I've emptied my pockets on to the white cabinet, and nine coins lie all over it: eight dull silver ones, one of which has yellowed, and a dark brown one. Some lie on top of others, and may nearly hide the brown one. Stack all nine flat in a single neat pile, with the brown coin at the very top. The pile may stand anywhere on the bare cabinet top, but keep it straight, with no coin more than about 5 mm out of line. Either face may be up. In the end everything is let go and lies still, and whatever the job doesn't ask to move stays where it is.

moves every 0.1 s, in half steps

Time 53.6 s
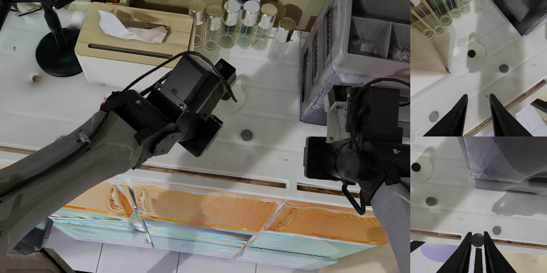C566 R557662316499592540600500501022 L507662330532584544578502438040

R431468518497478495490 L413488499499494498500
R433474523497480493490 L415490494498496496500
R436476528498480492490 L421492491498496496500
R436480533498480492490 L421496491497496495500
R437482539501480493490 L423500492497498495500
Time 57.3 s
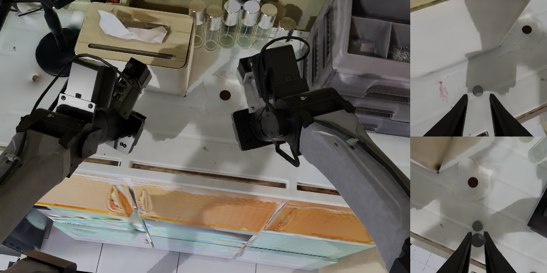C566 R529667330489593535595499531022 L476671333526583549588501452040

R494522512504500503493 L500516504
R493516514505500502493 L501512506
R493508514505500502493 L501506506
R496510511 L501508506
R498512510 L501512506
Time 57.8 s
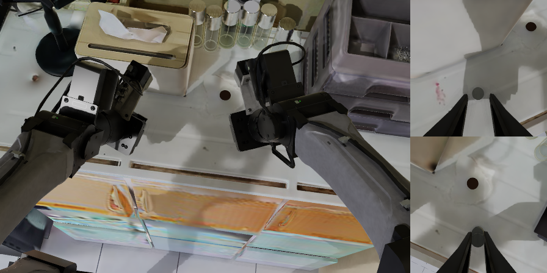C566 R528670332488592537595500531022 L476673334526583549588501452040

R498514505 L500516504
R498510505 L499510503
R499504503 L499504503
L500498504
hold
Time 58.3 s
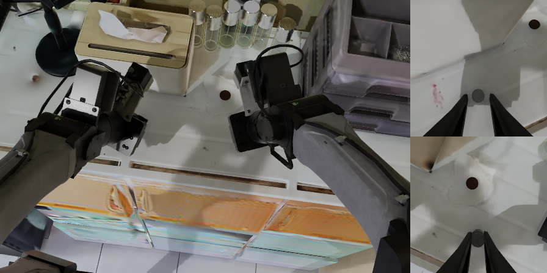C566 R528672332488592537595500531022 L476675335526583549588501452040

hold
hold
R501500502 L498506501
R499502503 L498512501
L498514501
L498512501
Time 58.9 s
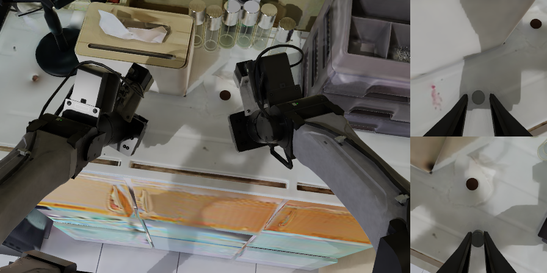C566 R528672332488592538595500531022 L477675335526582550588501452040

R500504500500500500518 L499510498498500501476
R500504500500500500518 L498510496496500502476
R500502500500500500512 L497510495496500502487
L497510493496500502494
L497510493496500502494
L497510493496500502494
R502480499 L500472491495500503504
R502460499 L504434489495502503500
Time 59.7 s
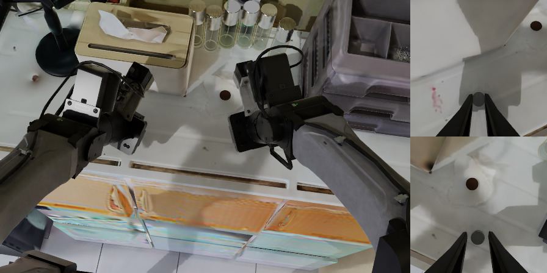C566 R528672332488592537595500531039 L477675336526583550588502452022

R512440492500506500500 L532414484495508503500
R518422487500510500500 L563402483496514502500
R541422469503518501500 L580430473495518503500
R563426455503526501500 L575460466491514504500
R576438446502532499500 L561480469489508505500
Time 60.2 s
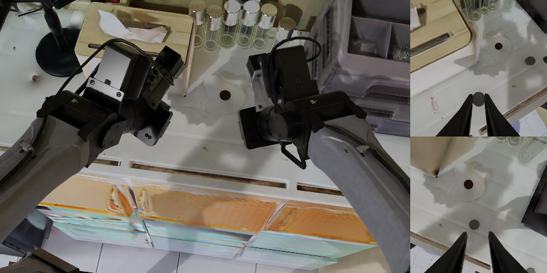C566 R532663330489591540597501525039 L491661334532582548581502442022

R582462434497534499500 L559486476490508507500
R585486426494534496500 L566482484492508506500
R585494428494532496500 L566478486495508504500
R587492432496532495500 L569478487497508504500
R586492434496534497500 L569480487497508504500
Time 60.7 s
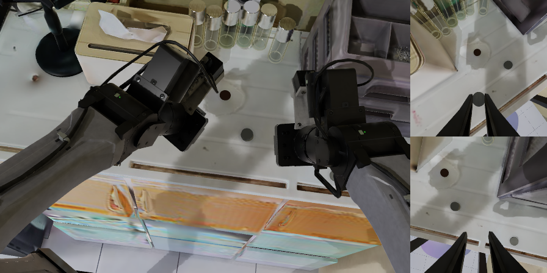C566 R547660320496591541600502507039 L505660331535584542575502434022

R584494435496532497500 L570482489497508504500
R583500438496532497500 L570484489497508504500
R582504439496530497500 L572486488497508504500
R575508444496526497500 L567488488497508504500
R550504456496516497500 L544490490
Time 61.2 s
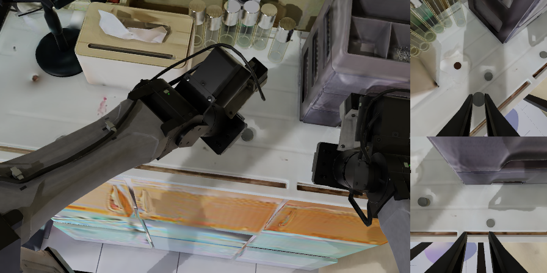C566 R564662311505591540599501485039 L521659328538584538569501427022

R535510472496510497500 L534500493497502504500
R525518483 L531506494
R527522487499506498500 L535508494497500504500
R524516495 L533506495499502503500
R517508503 L528494502
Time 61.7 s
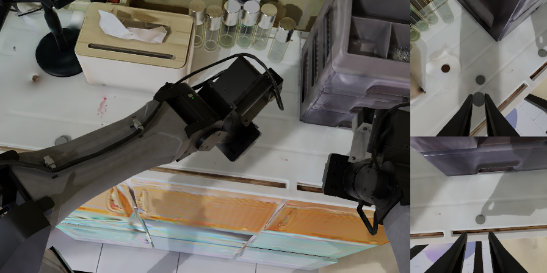C566 R569666308508593537598500480039 L526663326537587534567501426022

R512504507 L520492506
R506504508 L516494506
R504506509 L514498507504498498500
R503508507 L513504505
R505508506 L510512502
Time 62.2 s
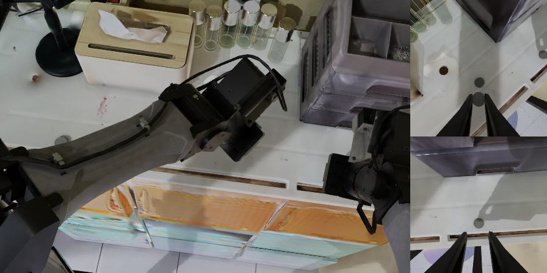C566 R570668309508592538598499481039 L527664327537586535567501426022

R504506505 L509510500
R504502505 L505508497
R504498503 L503508496
R504496503 L503506496
R503496501 L501506497
